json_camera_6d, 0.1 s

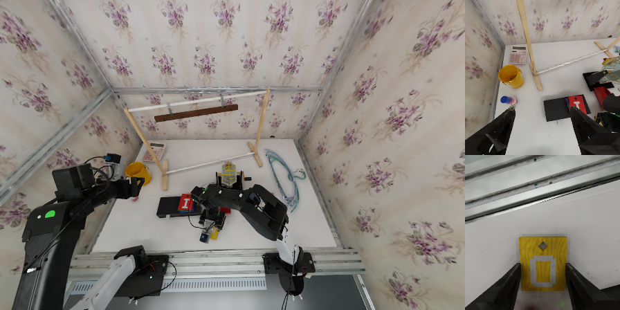R -96 347 722, -8 84 53, -97 -19 15, 63. L -383 94 570, 5 -17 98, 100 6 -4, 82. Camera 791, 1 -64 -77
{"right": {"position": [-0.096, 0.347, 0.722], "rotation": [-0.230, 0.501, -0.835, -0.970, -0.188, 0.154], "gripper": 0.063}, "left": {"position": [-0.383, 0.094, 0.570], "rotation": [0.054, -0.983, -0.177, 0.997, 0.062, -0.040], "gripper": 0.082}}

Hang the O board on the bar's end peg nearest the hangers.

{"right": {"position": [-0.095, 0.331, 0.704], "rotation": [-0.232, 0.501, -0.834, -0.969, -0.190, 0.155], "gripper": 0.055}, "left": {"position": [-0.384, 0.094, 0.574], "rotation": [0.050, -0.985, -0.167, 0.998, 0.057, -0.038], "gripper": 0.082}}
